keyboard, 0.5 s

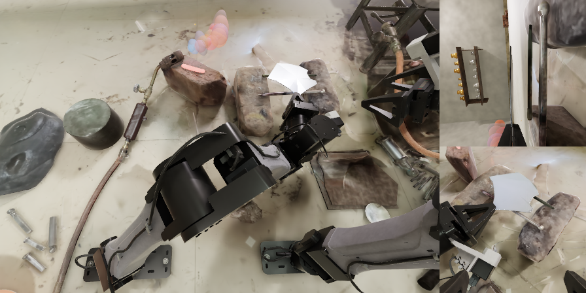R 360 333 286, -53 62 58, 75 1 67, 91. L 224 433 353, 16 8 98, -5 100 -7, 1. Camera 555, 2 91 42, 100 -2 0

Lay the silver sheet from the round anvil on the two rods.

L> a1 f13 k1 j1 x1
